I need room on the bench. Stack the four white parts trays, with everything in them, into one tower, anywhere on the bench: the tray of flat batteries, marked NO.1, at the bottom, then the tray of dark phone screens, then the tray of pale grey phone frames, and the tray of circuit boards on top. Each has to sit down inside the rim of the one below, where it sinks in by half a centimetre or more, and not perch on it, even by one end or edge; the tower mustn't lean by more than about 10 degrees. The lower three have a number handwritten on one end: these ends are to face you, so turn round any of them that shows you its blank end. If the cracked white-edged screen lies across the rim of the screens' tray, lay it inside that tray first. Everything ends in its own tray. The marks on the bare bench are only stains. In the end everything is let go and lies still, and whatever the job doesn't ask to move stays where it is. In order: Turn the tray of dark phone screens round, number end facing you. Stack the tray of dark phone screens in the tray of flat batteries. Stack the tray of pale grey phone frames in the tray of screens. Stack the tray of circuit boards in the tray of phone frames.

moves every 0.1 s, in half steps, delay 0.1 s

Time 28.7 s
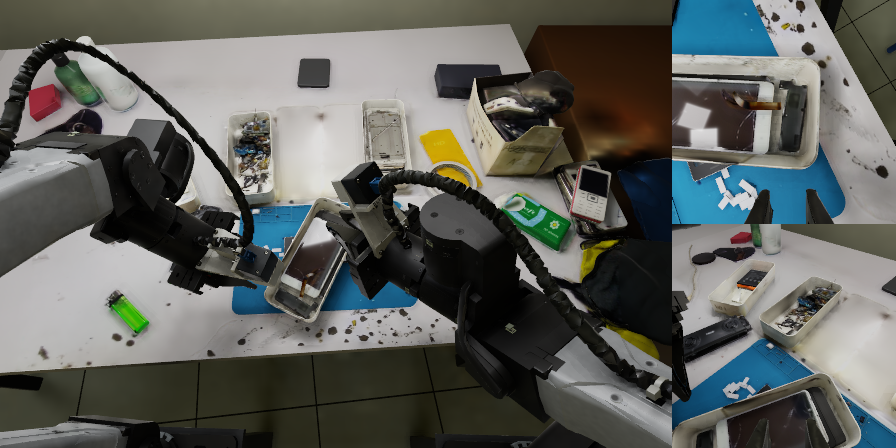C561 R495596307434539565570502571021 L468614294553584491464513408021

L516500459495512497500
L516500459497512497500
L516500461497512497500
L512498466497508497500
L509498473496506499500
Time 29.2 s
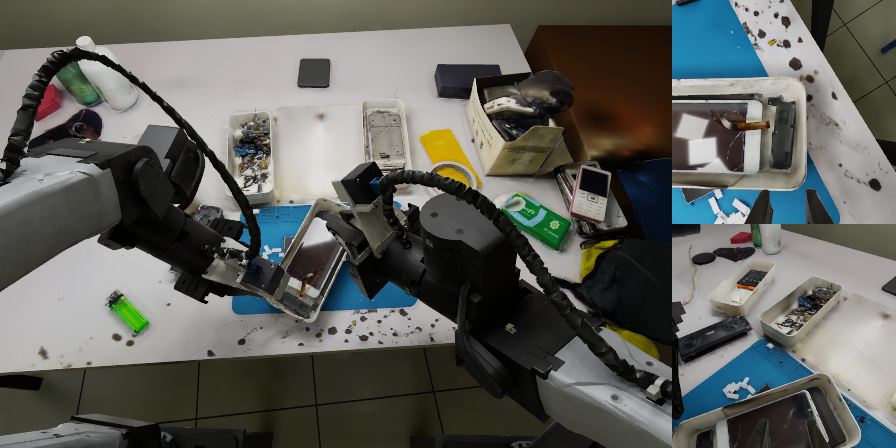C561 R495596307434539565570502571021 L470614291554584489460514410021

L504500474496506499500
L504500474496504499500
L504500474496504499500
L504500474494504499500
L503500478496504499500
L501500486
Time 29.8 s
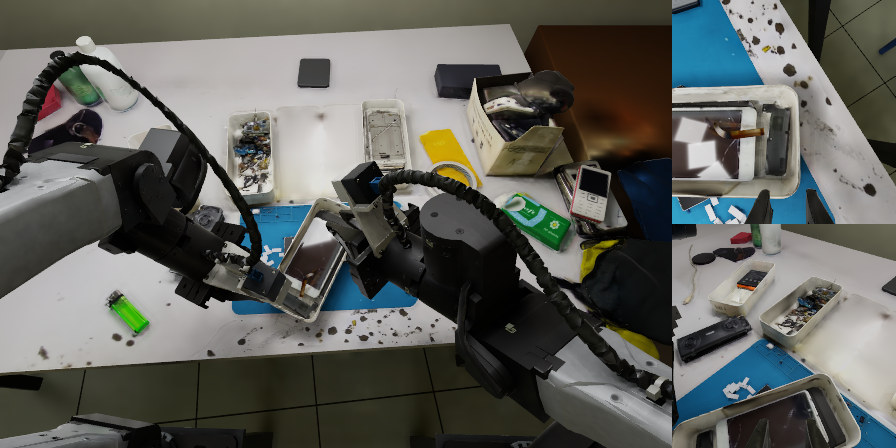C561 R495596307434538565570502571021 L471614289554583487458513410021

L500500490
L501500496
hold
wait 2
L507508498
L512514495
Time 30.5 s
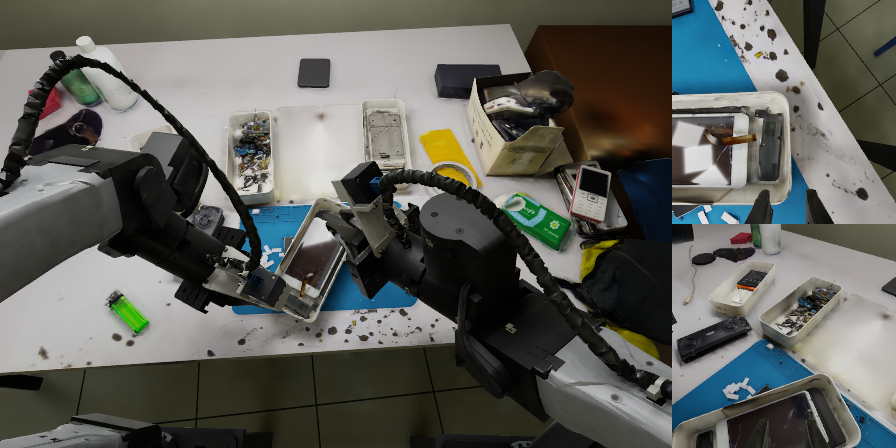C561 R495596307434538565570502571021 L471614288554583485457512410021

L525530492498500500500
L534540496
L537546501502494500500
L535550507502492500500
L531542516504492501500
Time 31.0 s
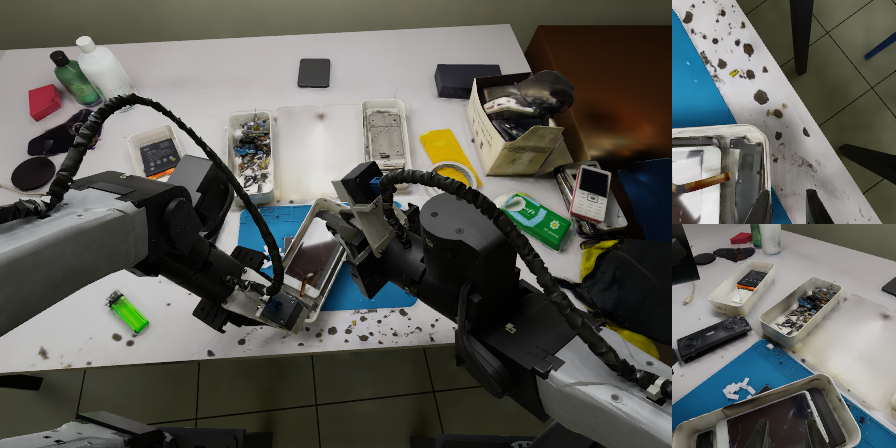C561 R495596307434538565570502571021 L477621282553583481454509412021

L526538521504492499500
L514538520505492503500
L505534520505492505500
L503520521507494506500
L501514521505494505500
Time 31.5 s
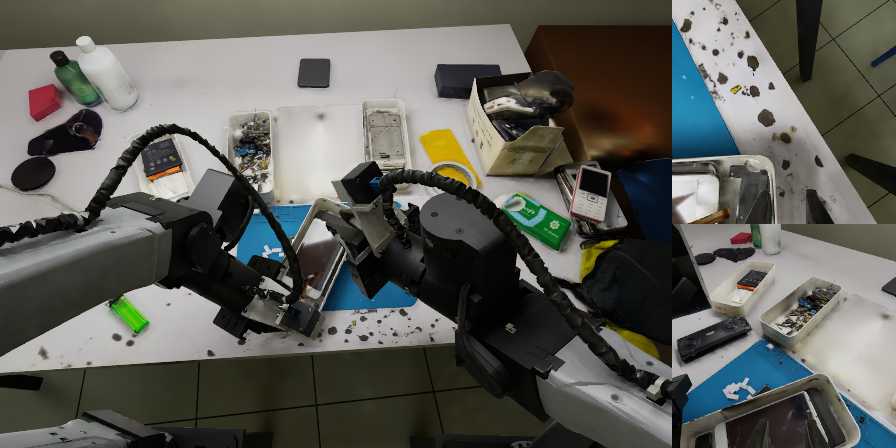C561 R495596307434538565570502571021 L481624282556581483456511411021

L498514518504496507500
L497514514502496507500
L497514514502496507500
L497514514502496507500
L497512512503496505479
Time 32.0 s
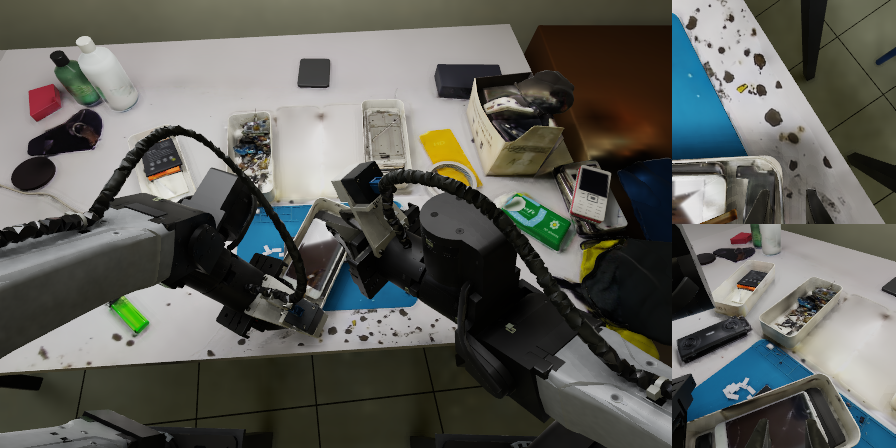C561 R495596307434538565570502571021 L481625283555582484457512411021

L498508508501498502479
L499498506502498500493
L498492501
L498472501
L498454501
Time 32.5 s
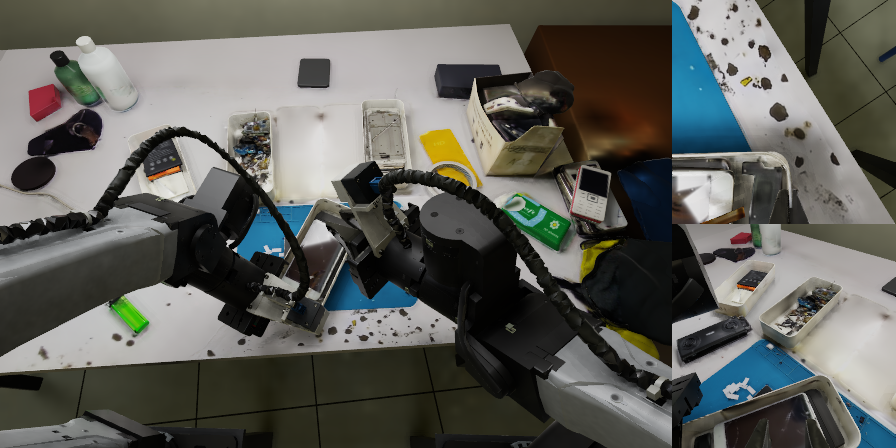C561 R495596307434538565570502571021 L481626284555583486457512410002

L487434511500494502499
L481420520501490502499
L467422543506484499499
L451434558510476500499
L458452547508480500499
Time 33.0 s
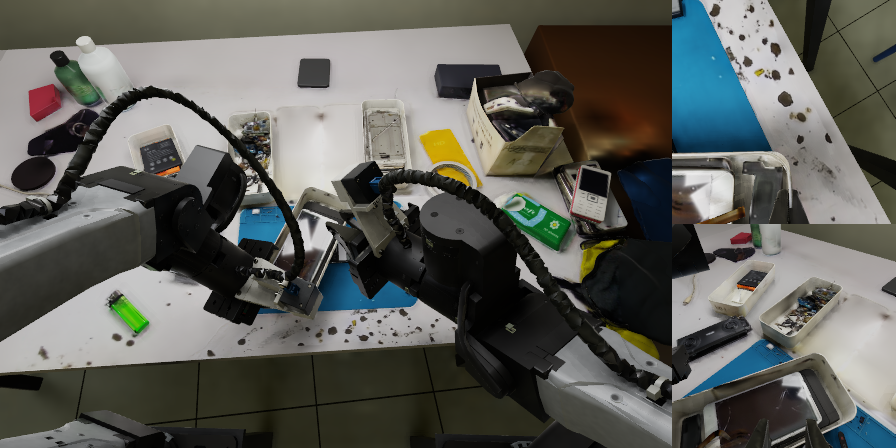C561 R495596307434538565570502571021 L477618287552585487464508407002

L455462549510480500499
L451466556510478500499
L450468562512478501499
L446470571514476501499
L446474571512476503499
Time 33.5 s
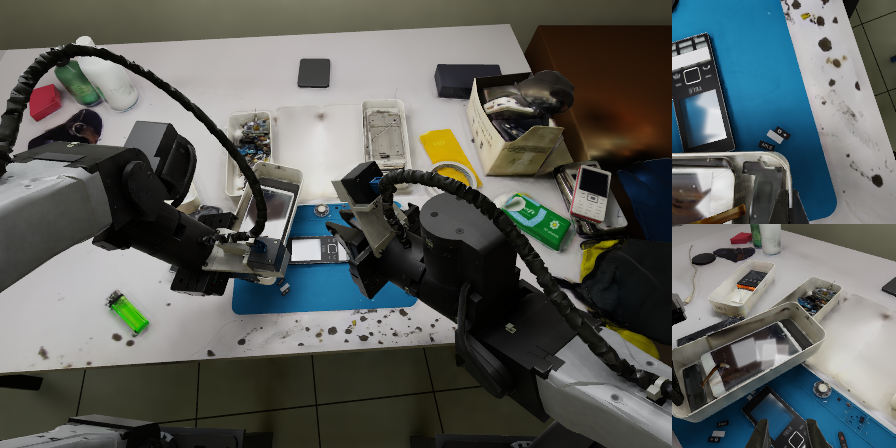C561 R495596307434538565570502571021 L466615296550587497481508402002

L447474567512476503499
L444474571512474503499
L441472574512472503499
L446474571512474503499
L440474576514472503499
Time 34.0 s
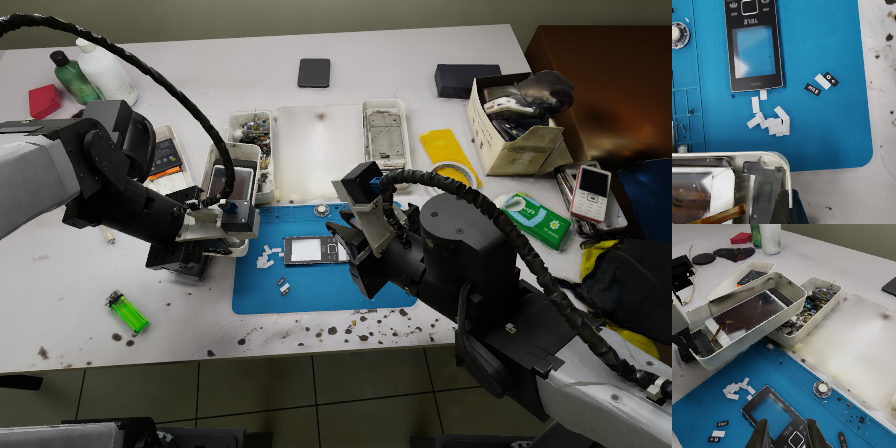C561 R495596307434538565570502571021 L455614306546589507499508400002

L438472577515472506499
L440472576515472506499
L437470581517472506499
L434470583517470506499
L437472581517472506499
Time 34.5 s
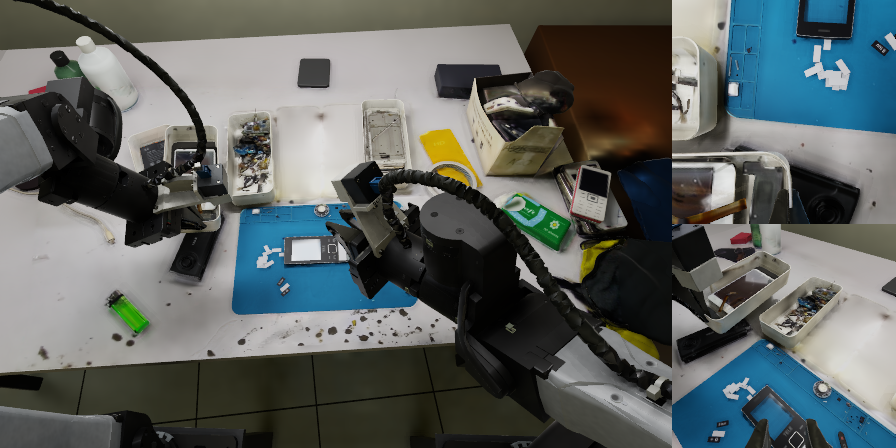C561 R495596307434538565570502571021 L444613316540590515517509402002

L437476579515472506499
L441476574515474506499
L446478569513476505499
L455476559513482505499
L462480553513486505499
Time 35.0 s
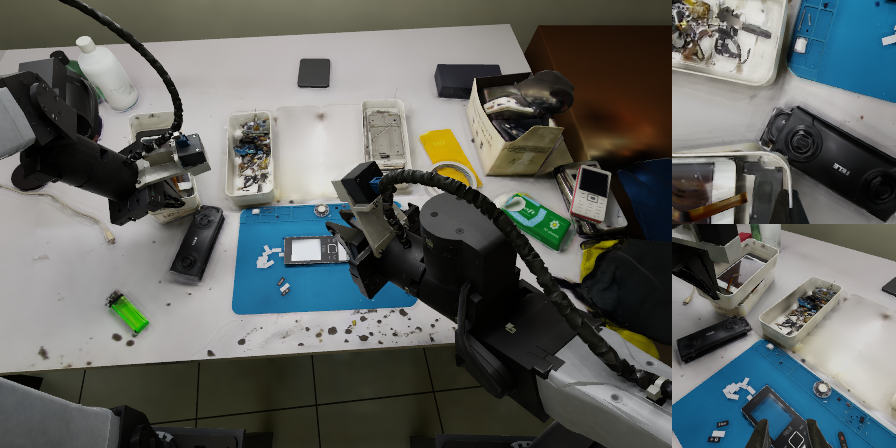C561 R495596307434538565570502571021 L434614326533592522534510407002

L468484548512490503499
L468488546512490503499
L469488544512492503499
L472484540512492503499
L476486537512494503499
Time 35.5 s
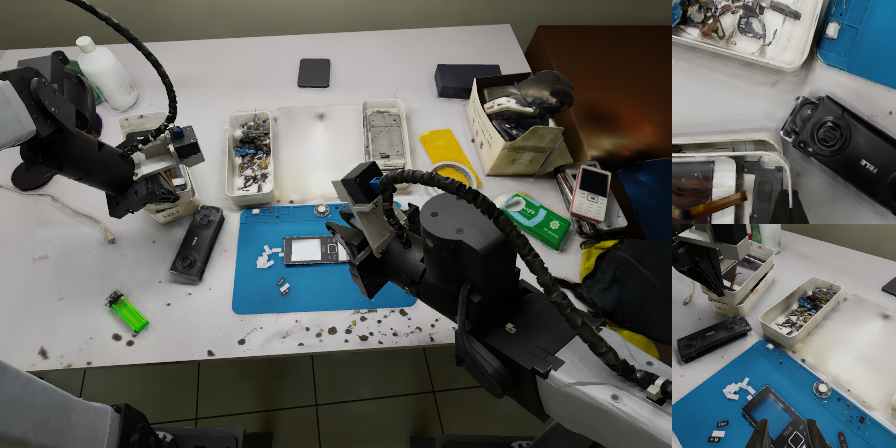C561 R495596307434538565570502571021 L432616328532592522539508408002

L480492532510496500499
L483494529508498500499
L483492527508498500499
L485484527510500500499
L485476527514500501499
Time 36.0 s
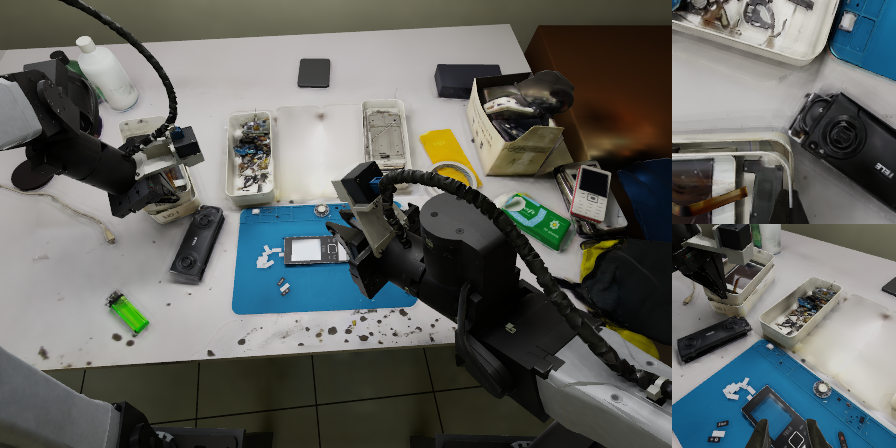C561 R495596307434538565570502571021 L430618330532593520541506409002

L485474527514500501499
L486474525514500501499
L486474525514500501499
L488476524512500501499
L493480521510502500499
L498486516508502500499
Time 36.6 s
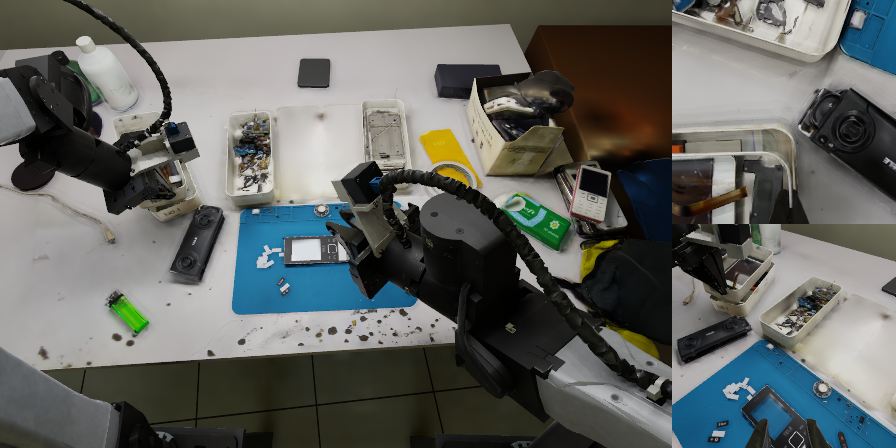C561 R495596307434538565570502571021 L428617332531592523542508410002

L502492509506502499499
L504498501
L505498497
L505500495
L503500495
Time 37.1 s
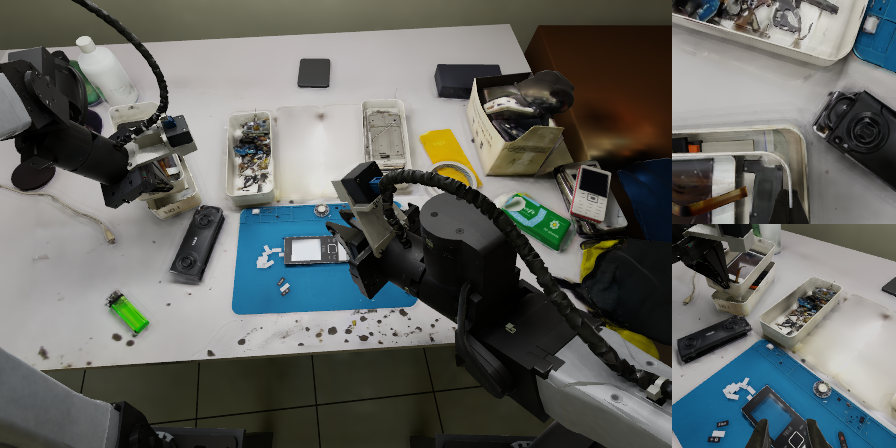C561 R495596307434538565570502571021 L428616333531592526541511410002

L503500495
L503500495
L501500494
L501500494
L501500496
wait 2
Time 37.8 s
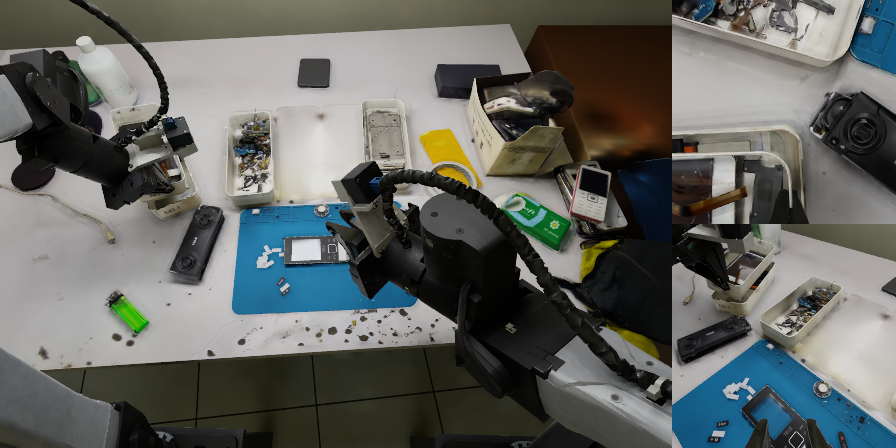C561 R495596307434538565570502571021 L429616333531592525541511410002

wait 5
L501504502
L501508504499498498499
L501512506
L502514509497494495499
L502518511497494495499
L502522511495492495499
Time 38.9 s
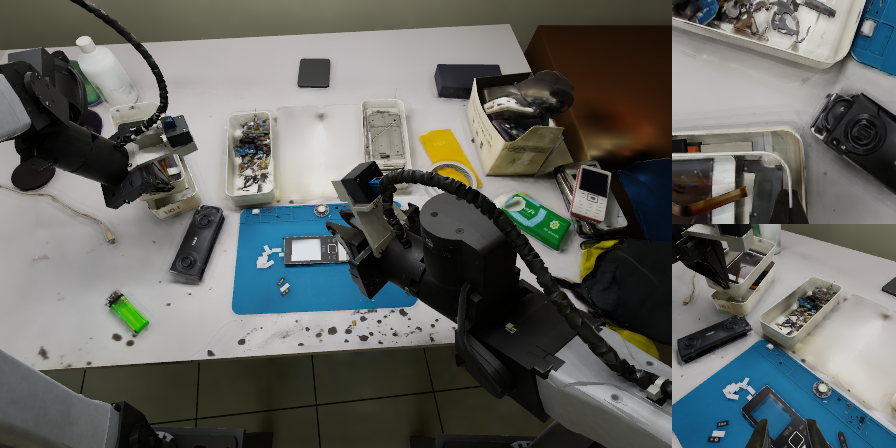C561 R495596307434538565570502571021 L429615333531591526542511410002

L502522507495494495499
L505522503495496497499
L506524499493496496499
L509524498493498496499
L509522496493498496499
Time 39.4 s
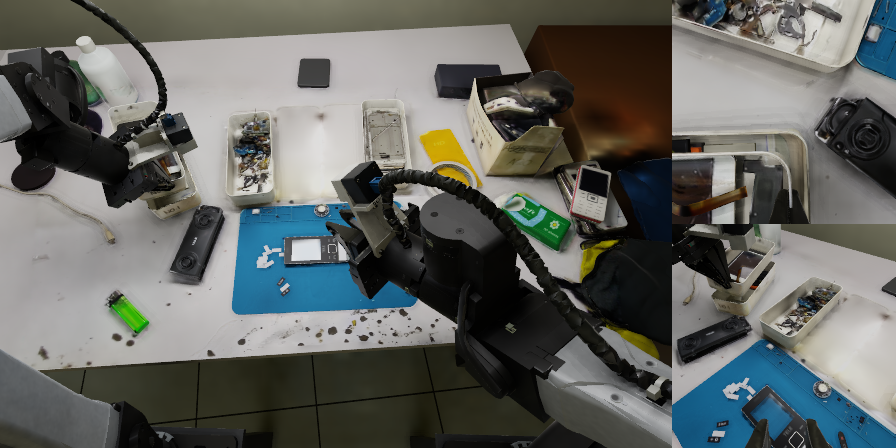C561 R495596307434538565570502571021 L429616334532591527544511411002

L511520497493498496499
L512520495495498497499
L512518495495498497499
L512514495
L511510497
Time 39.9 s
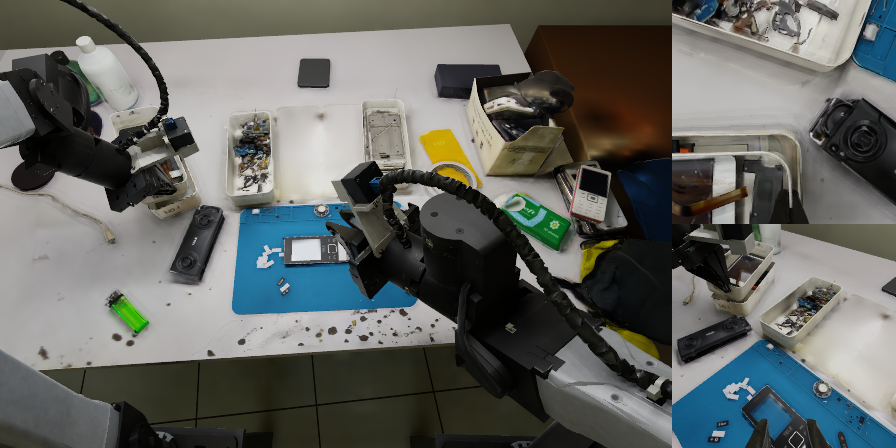C561 R495596307434538565570502571021 L429617333532591526545510411002

L514510493
L515508491494498499499
L515508491494498499499
L512508493494500499499
L510508494494500499499
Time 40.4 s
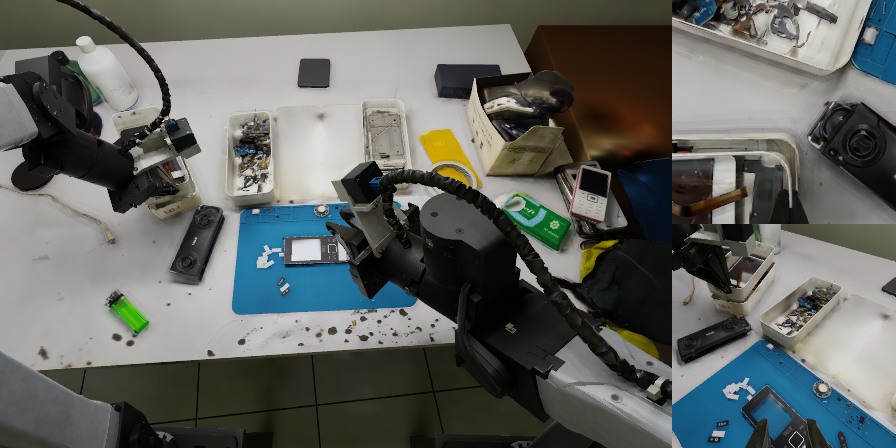C561 R495596307434538565570502571021 L430617333533591527545510411002

L508506494494500499499
L508506494494500499499
L507506496
L505506495
L502506499
L500506500
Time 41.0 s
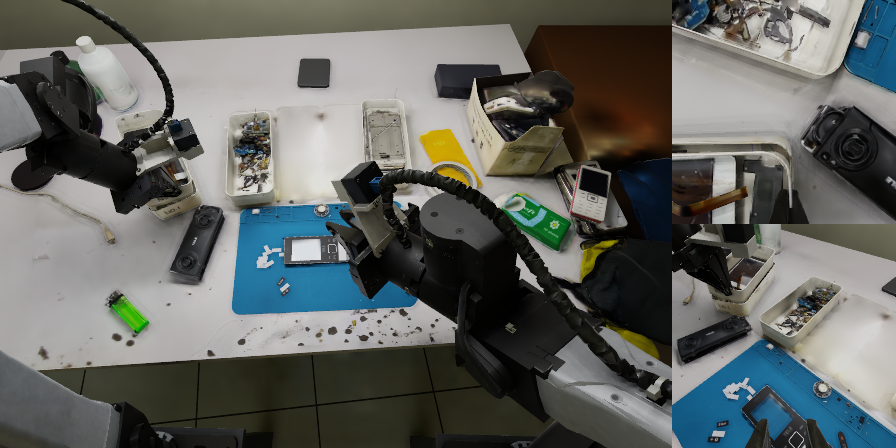C561 R495596307434538565570502571021 L431617332533591526545509411002

L500506500
L500504500
L500504500
L500504500
L498504501
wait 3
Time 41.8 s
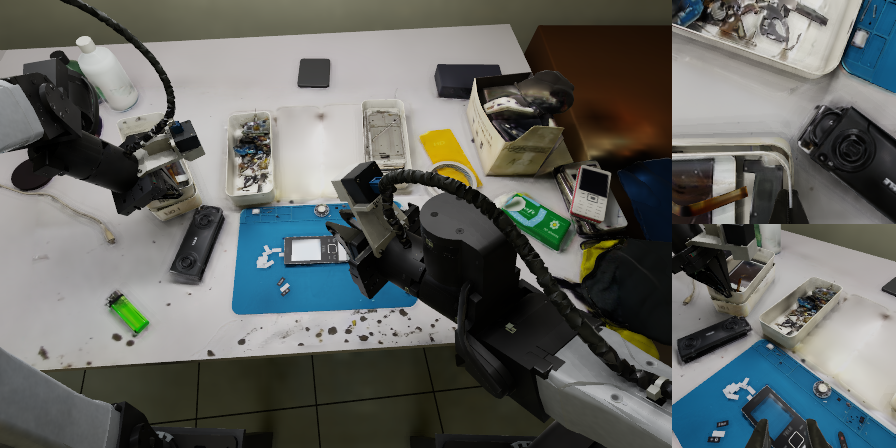C561 R495596307434538565570502571021 L431618332533591524545507411002

L497496503
L497496503
L499498504502500499499
L499500506505500495499
L499502506506500491499
L501502506509502490499
L502504507509502488499
L501506504510502486499
L501510504508502483499
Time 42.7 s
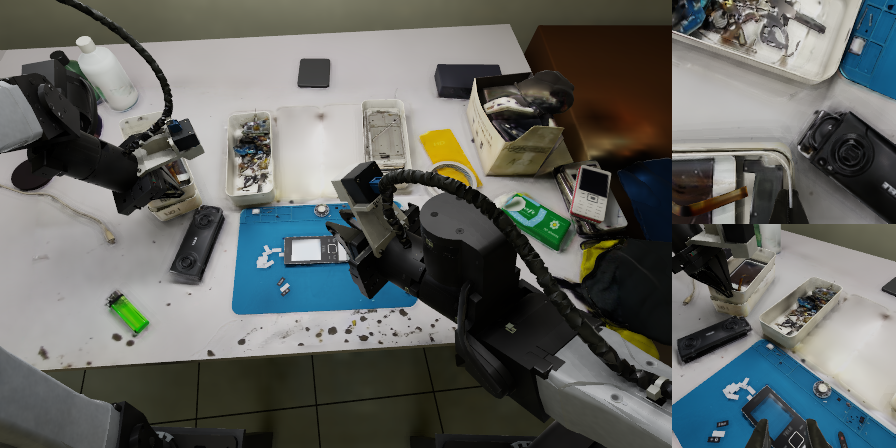C561 R495596307434538565570502571021 L432618332537590525545507411002

L502512500508502483499
L505512503509502482499
L507512504509502480499
L508512502508502483499
L509512498505502487499
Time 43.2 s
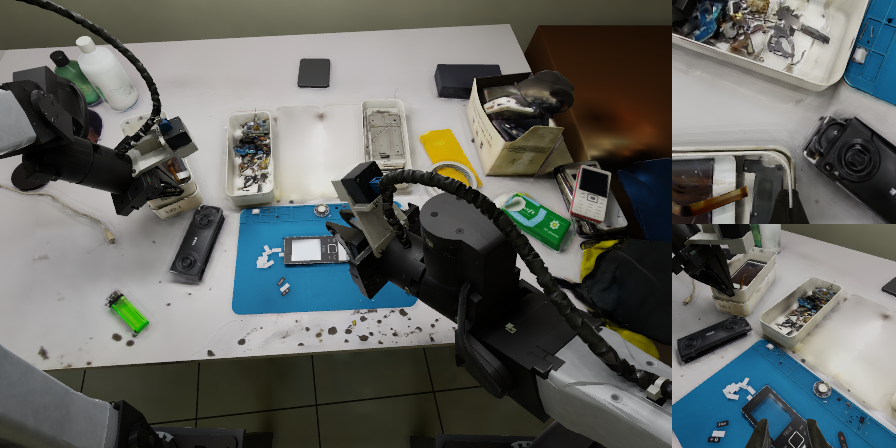C561 R495596307434538565570502571021 L432618333543586528546506411002

L507510496504502491499
L507510496502502492499
L508510494502502492499
L508510494501502494499
L506508493
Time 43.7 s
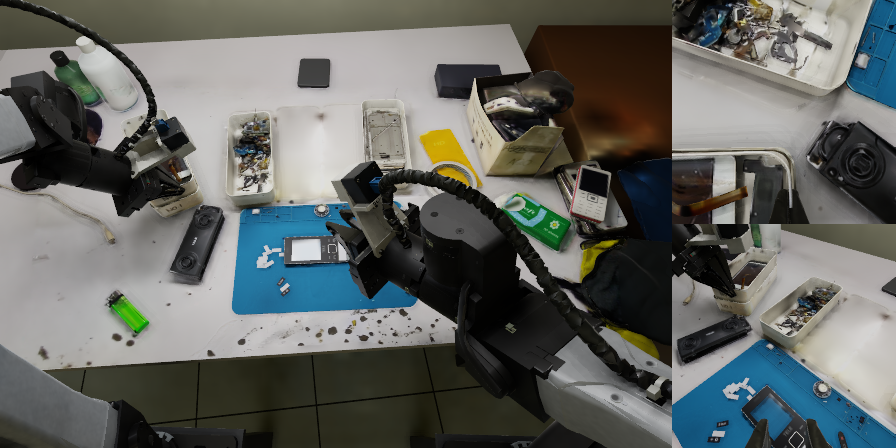C561 R495596307434538565570502571021 L432619334546583530546507412002

L505508495
L503508495
L501506494
L499506494
L498506493
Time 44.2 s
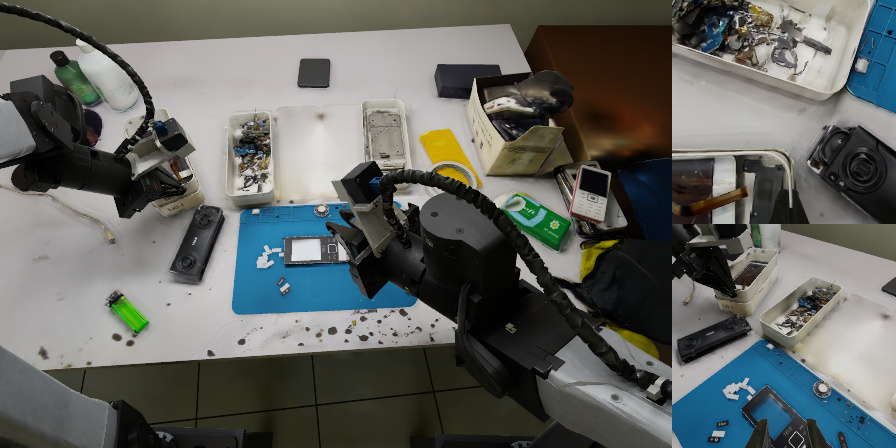C561 R495596307434538565570502571021 L432619334548582532546508411002

L499506494
L497506495
L497506495
L497506495
L497506495
L497504495
L497504495
L499510498
L500514500495498505499
L498514500495498505499
L498514500495498505499
L498514500495498503499
L498514500495498503499
L498508500
L500500500496498501499
L500500500498498500520
L500500500498498500521
L502498500499498498515
L503486503
L503482505
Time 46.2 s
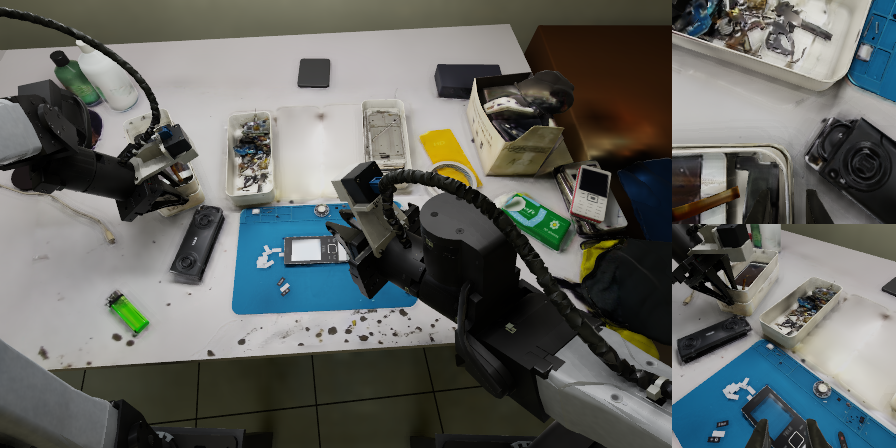C561 R495596307434538565570502571021 L432622333546584529545506411021

L503482505
L503476505
L501472504
L497456503
L491440502
L493420504506502499500
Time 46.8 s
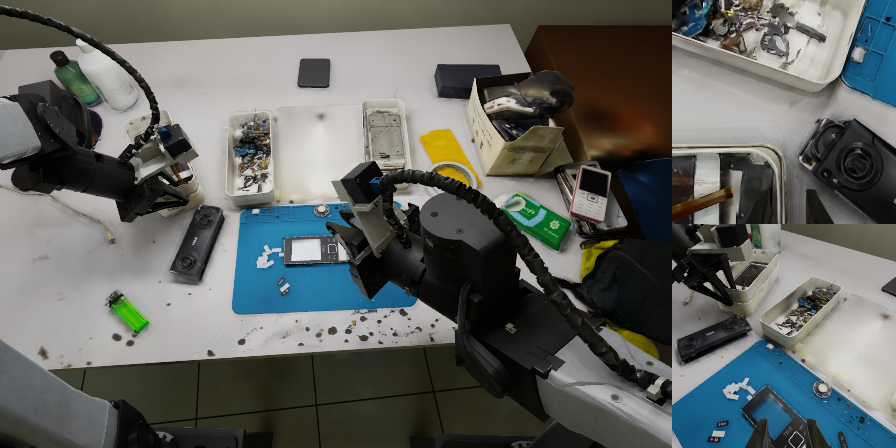C561 R495596307434538565570502571021 L432621332547584527546503411021

L490406506510502500500
L513412505510506500500
L536426503509510498500
L565452505507514498500
L583468512507518498500
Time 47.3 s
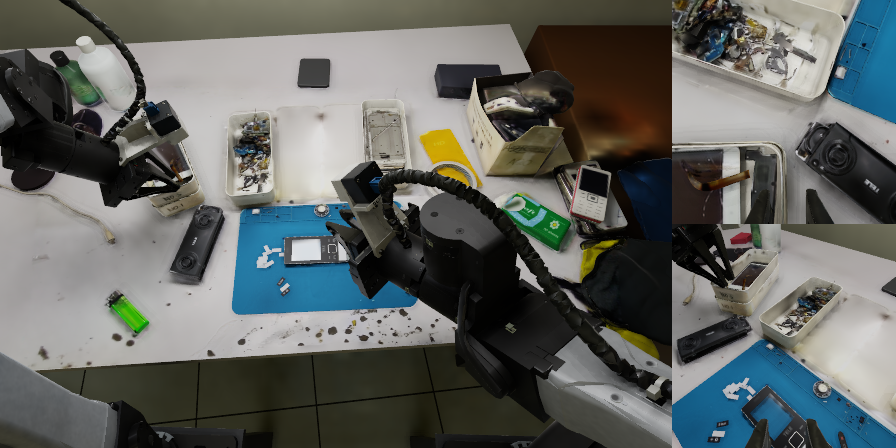C561 R495596307434538565570502571021 L434611332547584526544503410021

L589474516509516498500
L586478519511512498500
L583482524513510499500
L583484524513510499500
L554484522510506500500
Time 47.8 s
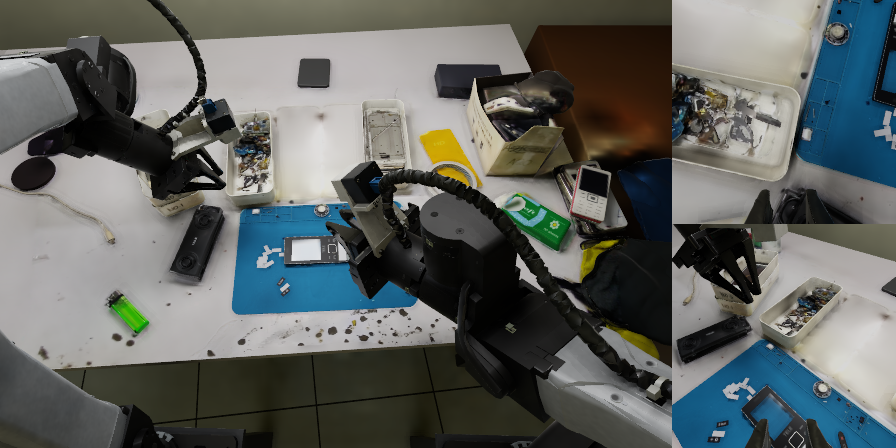C561 R495596307434538565570502571021 L454610333552584519531502405021

L553488521510506500500
L560492523510508500500
L576496527510510500500
L560496525508508500500
L558498531508506500500
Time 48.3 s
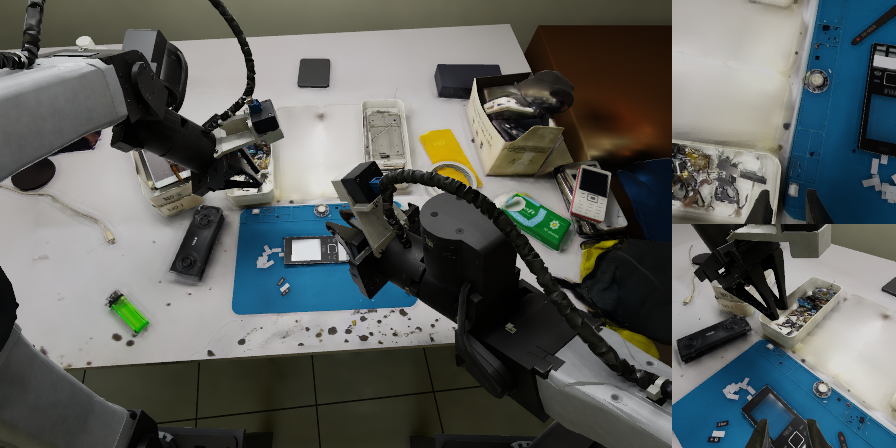C561 R495596307434538565570502571021 L467610333553583515524503403021

L561498536508506500500
L575498539510510500500
L590498536511514498500
L592500535511514498500
L588498536511510498500
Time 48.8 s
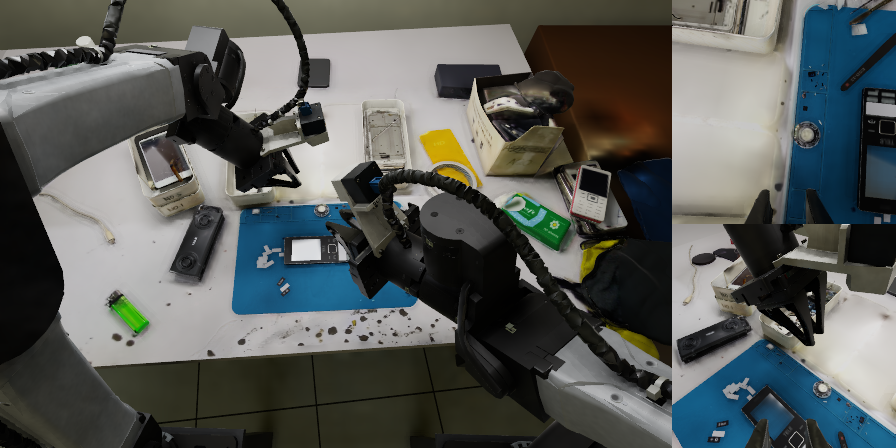C561 R495596307434538565570502571021 L483613335554583509514502401021

L558496533509506498500
L560494533509506498500
L566496533509508498500
L574498533509508498500
L564500524506508499500
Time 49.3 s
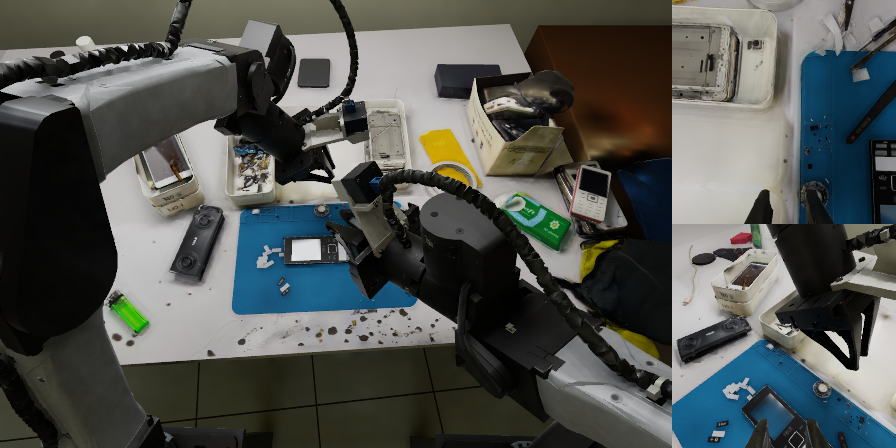C561 R495596307434538565570502571021 L497614338555583506507503400021

L554498522506506499500
L543494527508504500500
L539494524506504499500
L534496523506504499500
L531498518504504499500
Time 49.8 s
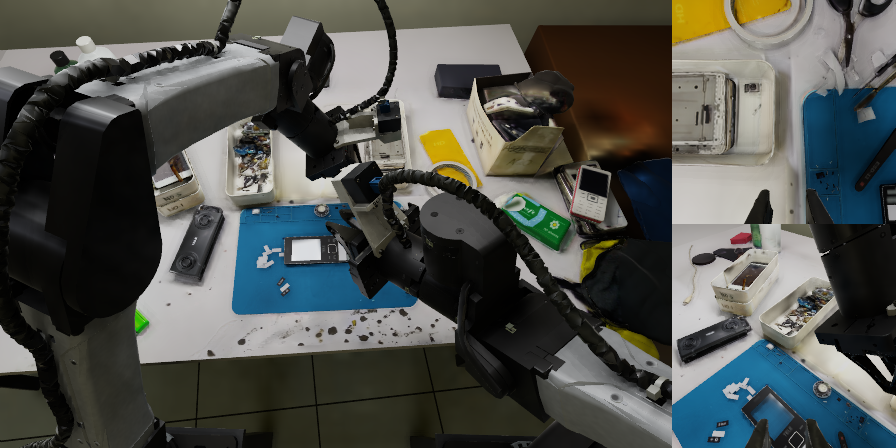C561 R495596307434538565570502571021 L505615339555583505503504400021

L527498517504502499500
L519496517506502499500
L519496517507502498500
L520496517507502498500
L524496518507502498500
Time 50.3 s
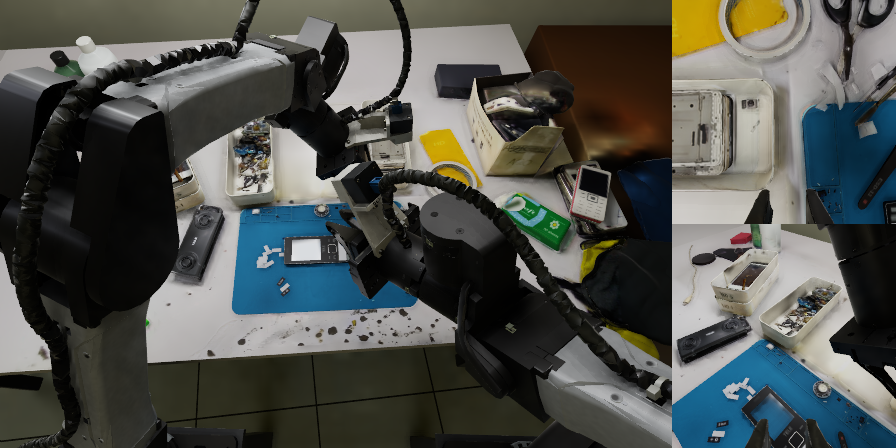C561 R495596307434538565570502571021 L509615339555583503501503400021

L524496518507502498500
L519494517507502498500
L512494517507500498500
L508494516506500499500
L508494516506500499500
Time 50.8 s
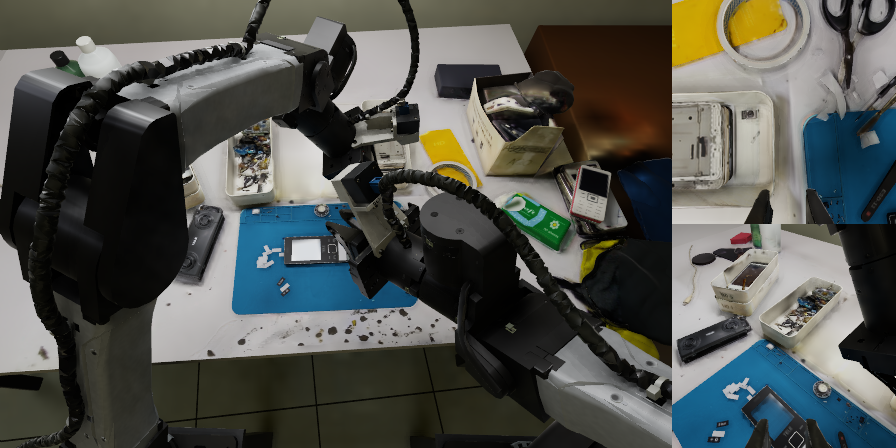C561 R495596307434538565570502571022 L511616339556583503499503400021

L508492516506500499500
L507494514
L504498509
L502500507
hold
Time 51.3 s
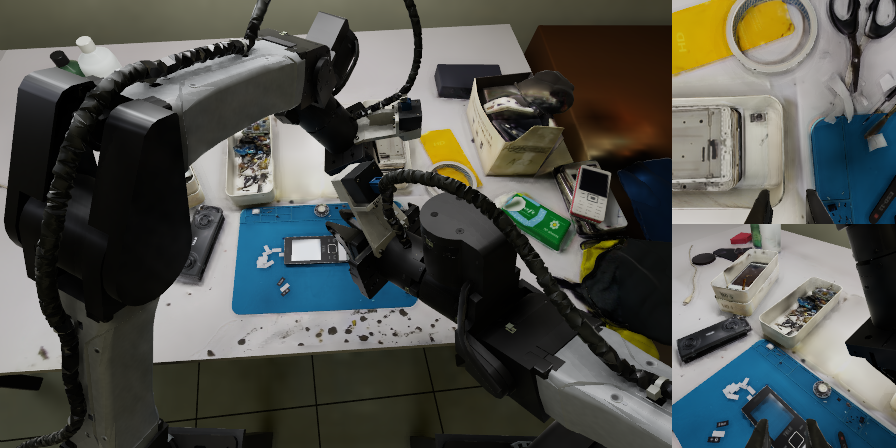C561 R495596307434538565570502571022 L511615341555583504499505400021

hold
hold
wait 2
L506518499498500500500
L511538498496500501500
L523556497493500502500
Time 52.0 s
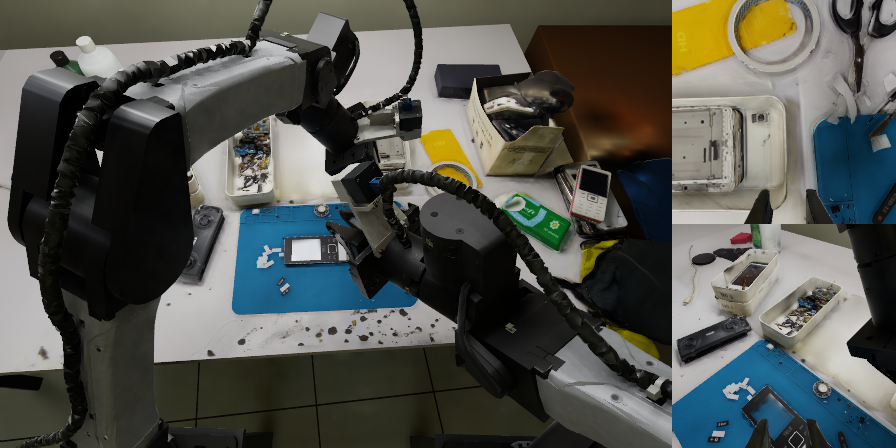C561 R495596307434538565570502571022 L512616342555583504499506400021

L532566497493498502500
L535556500
L534540506
L528518511505498497500
L522508512505498495500
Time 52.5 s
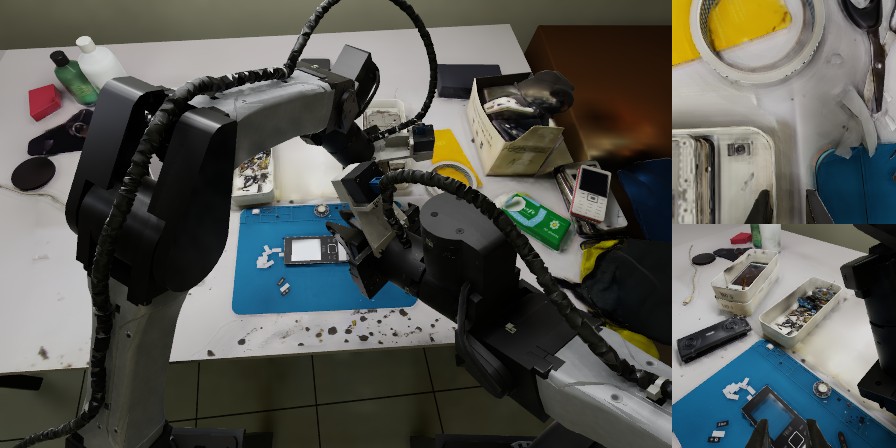C561 R495596307434538565570502571022 L518627341554584501499502400021

L514498510505498495500
L510494509505498497500
L505496505
L503496503
hold
